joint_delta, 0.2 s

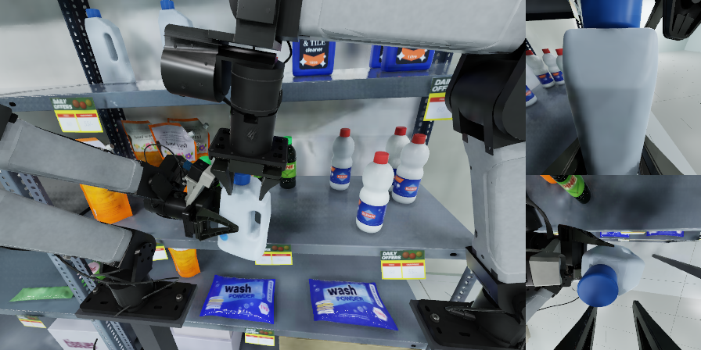R joints 87 110 118 -86 11 85, 51 84 238, 21 19 -96, 4 -98 -19, 47. L joints -12 53 14 -24 81 67, 99 120 144, -13 -98 -14, -99 14 -6, 50. Camera -255 11 420, 89 13 -45, 12 -99 -5

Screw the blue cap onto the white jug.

R528464510473481517501 L542395531473503350460
